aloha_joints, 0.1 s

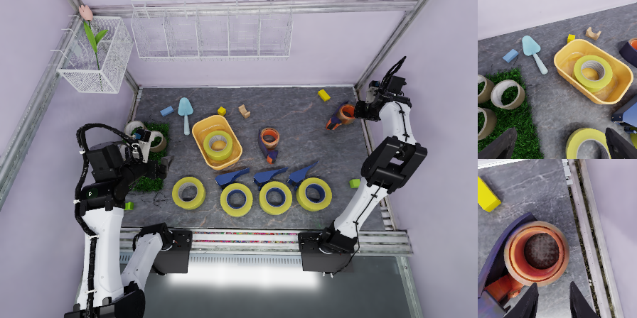R joints -22 131 115 -45 -6 -10, 527 -495 88, 47 -9 -88, -19 -98 -1, 31. L joints 12 50 54 -48 23 21, 265 288 233, 71 -26 -65, -33 -94 1, 91. Camera 0 0 851, 38 3 -93, 2 -100 -3
[0.209, 0.881, 0.937, -0.839, 0.407, 0.372, 0.99, -0.376, 2.294, 2.004, -0.788, -0.097, -0.169, 0.34]

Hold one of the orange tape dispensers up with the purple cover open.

[0.209, 0.881, 0.937, -0.839, 0.407, 0.372, 1.00, -0.389, 2.328, 2.061, -0.740, -0.154, -0.232, 0.35]
